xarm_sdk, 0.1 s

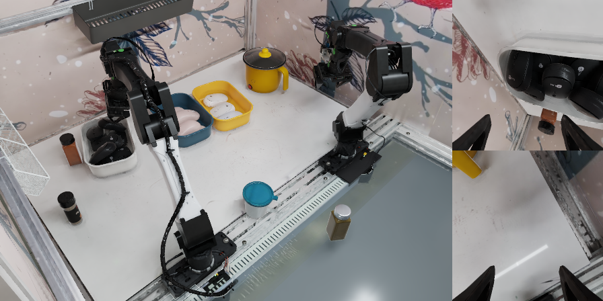R 188 -427 134, 28 -18 -95, -55 -84 0, 74. L 536 226 155, 44 15 -89, -85 40 -35, 80. Camera -421 578 859, 55 -48 -68, -66 -75 -1
right.set_servo_cartesian([188.0, -426.8, 134.0, -179.7, -19.1, -33.2])
right.set_gripper_position(669)
left.set_servo_cartesian([535.8, 226.1, 154.7, -158.2, 17.3, -108.3])
left.set_gripper_position(714)

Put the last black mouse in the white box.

finish()
